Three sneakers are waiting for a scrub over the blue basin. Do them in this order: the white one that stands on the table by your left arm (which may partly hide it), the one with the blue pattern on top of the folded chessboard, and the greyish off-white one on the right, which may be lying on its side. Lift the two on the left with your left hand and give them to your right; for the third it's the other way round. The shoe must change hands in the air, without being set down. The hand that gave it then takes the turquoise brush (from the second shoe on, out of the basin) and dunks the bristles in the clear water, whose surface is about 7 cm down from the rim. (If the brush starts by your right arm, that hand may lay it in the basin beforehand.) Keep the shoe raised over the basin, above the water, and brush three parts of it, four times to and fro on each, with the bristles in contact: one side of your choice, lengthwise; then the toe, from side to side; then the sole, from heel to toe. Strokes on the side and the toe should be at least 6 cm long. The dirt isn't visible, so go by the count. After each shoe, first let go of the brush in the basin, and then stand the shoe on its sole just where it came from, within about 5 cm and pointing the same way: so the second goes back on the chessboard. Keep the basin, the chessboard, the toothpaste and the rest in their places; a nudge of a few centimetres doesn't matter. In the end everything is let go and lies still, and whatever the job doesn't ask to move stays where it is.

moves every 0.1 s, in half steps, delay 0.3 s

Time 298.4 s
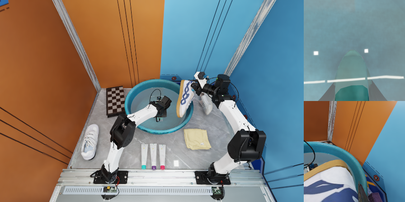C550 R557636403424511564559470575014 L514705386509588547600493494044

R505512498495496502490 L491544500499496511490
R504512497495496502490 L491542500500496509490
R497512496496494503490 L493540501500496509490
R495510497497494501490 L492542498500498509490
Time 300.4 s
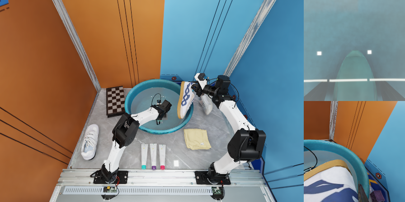C550 R558639403422512562557472577014 L513714387505588548600497496079

R500496500
R500496500
R500496500
R500496500
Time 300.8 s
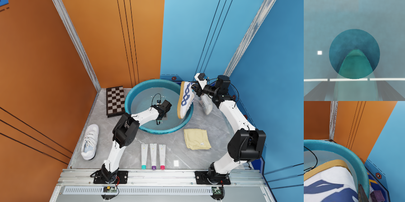C550 R558639403422512562557472577014 L513715387504588548600497496079

R500496500
R500496500
R500496500
R502496501
R500496500 L498472499
R500496500 L498442499
R498494504 L493414496501502498500
R495494506498502499490 L491392495506506497500
R493494510498504499490 L485380490507508495500
R495500509496504500490 L487382491508508493500
R485508517489506499490 L476372490516514490500
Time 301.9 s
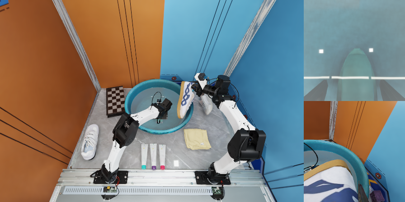C550 R558638403423512563558472577014 L512711386502589545600500496079

R476510524486508497490 L462376482519518490500
R469508529486510497490 L446380474519524490500
R476514524486510497490 L457398482519520490500
R481516524483512498490 L464402483522524489506
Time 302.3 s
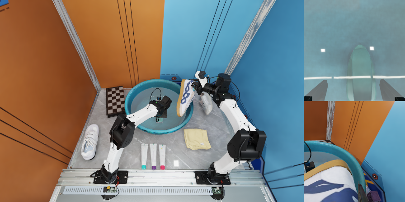C550 R557635405425513565560471575014 L508700383503589546600501492079

R479516527483516498490 L466408478525530491506
R475512532483518498490 L458406469524534492500
R478512525485514499490 L469406482525528491500
R478512525484516501490 L474396484530532491500
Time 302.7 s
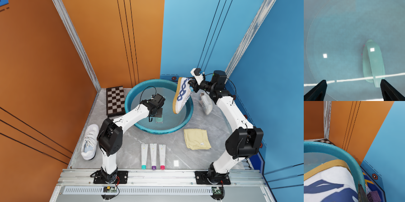C550 R554634409428517568562472573014 L500691378507587549599501483085

R480514526482520500490 L477398479531536491500
R478512525485520499490 L474406473530536495500
R473514522485524499490 L474392471536538496500
R474516520487526500490 L482386470540542496500
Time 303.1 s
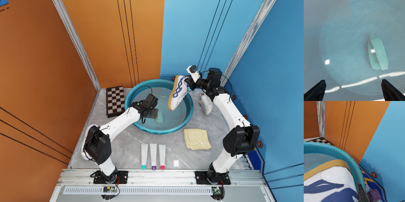C550 R550634412434521572567474570014 L493682373514583554595503470085

R482514518488524501490 L488404476535536498500
R483514516490526502490 L493402478538538500505
R482512513491530500490 L496400478542540501505
R478512507493534501490 L499396475546544506500
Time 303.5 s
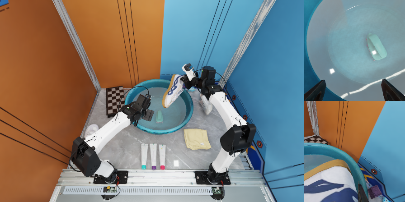C550 R545635414441527576573476564014 L488671368522577560589509456085

R474510502495536502490 L501386476553544507500
R479512498494538503490 L509386482555542506500
R485512494495540504490 L517394484556542509500
R491514486495540504490 L524404488558542510500
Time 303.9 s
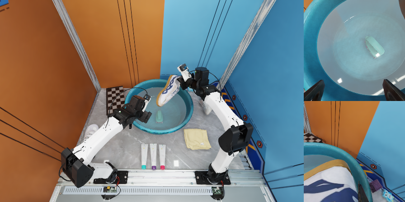C550 R540638414452532582580477556014 L486661364529570566580521443089

R492516480495540504490 L530406491560540511500
R492516471495538504490 L534410491562540510505
R494508463497538505490 L538410492563538508505
R495500457498536508490 L539416493566536507500
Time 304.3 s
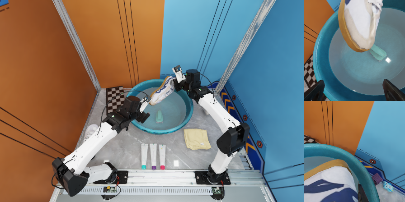C550 R536641412466535587587478543014 L487654363535559573567539436089

R496494451498536508490 L542420493567536505500
R500484448499536511490 L542426493565534504500
R505478451501532512490 L538426492563532501500
R509472457505528512490 L533426492557528498500
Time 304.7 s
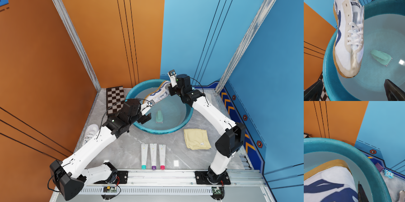C550 R531647406479542588592478532014 L491651363542548577551558436093

R514464469508524511490 L526422489548522494500
R516462474510522512490 L523422487543520491500
R513462475508518511490 L519426485540518489500
R508462475508516511490 L517434484537518490500
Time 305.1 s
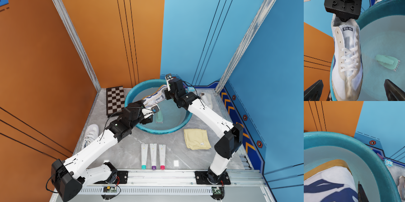C550 R529650400489546588595479523014 L496652365548539579538572442093

R505460473510514512490 L516438481534518491500
R502456474509514514490 L516436481535518489500
R502452479511514514490 L516436481535516489500
R506450485511512513490 L512438481531514489500
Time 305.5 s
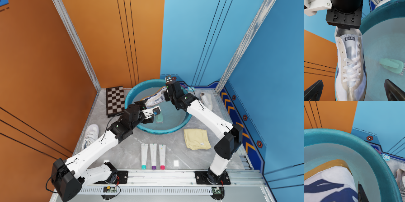C550 R529652397494548588596479518014 L498651365551533579534577446093

R509448491514510512490 L509434482527512487500
R509450496514508512490 L507432481523510485500
R509452496514506512490 L505438482521510486500
R506452497514506512490 L503440481521508486500
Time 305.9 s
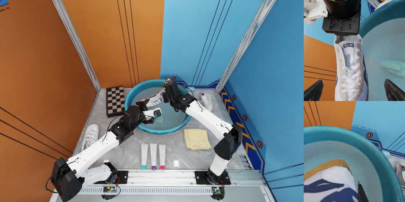C550 R528652394497549587597480515014 L499651365553529579531581449093

R506452497514506512490 L503442481518508487500
R505454496512504511490 L501446485518506487500
R502460496512502508490 L503460490512506490500
R497472501510502507490 L504480497507504495500
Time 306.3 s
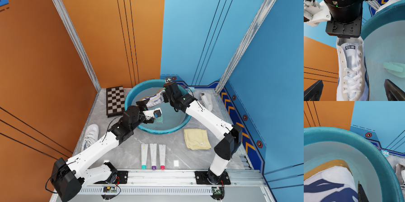C550 R529651394498548588597480513014 L499648364555525579532582452093

R495486504504500505490
R495500506 L501504503
R497506505 L499508502
R496508503 L499508502
